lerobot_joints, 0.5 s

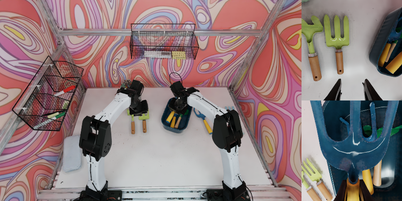R joints 27 125 109 -54 1 56, 454 -83 102, 29 14 -95, -46 -85 -27, 19. L joints -21 113 99 -56 13 -28, 411 104 140, 22 -32 -92, 3 -94 34, 36. Camera -123 67 899, 64 -1 -77, -1 -100 0
{"right_j1.pos": 26.8, "right_j2.pos": 125.3, "right_j3.pos": 108.9, "right_j4.pos": -54.5, "right_j5.pos": 0.6, "right_j6.pos": 55.6, "right_grip.pos": 20, "left_j1.pos": -21.2, "left_j2.pos": 112.9, "left_j3.pos": 98.5, "left_j4.pos": -55.6, "left_j5.pos": 12.6, "left_j6.pos": -27.7, "left_grip.pos": 38}

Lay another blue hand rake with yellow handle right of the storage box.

{"right_j1.pos": 8.1, "right_j2.pos": 114.8, "right_j3.pos": 100.2, "right_j4.pos": -59.9, "right_j5.pos": -2.3, "right_j6.pos": 16.7, "right_grip.pos": 0, "left_j1.pos": -21.2, "left_j2.pos": 112.9, "left_j3.pos": 98.6, "left_j4.pos": -55.6, "left_j5.pos": 12.6, "left_j6.pos": -27.7, "left_grip.pos": 38}
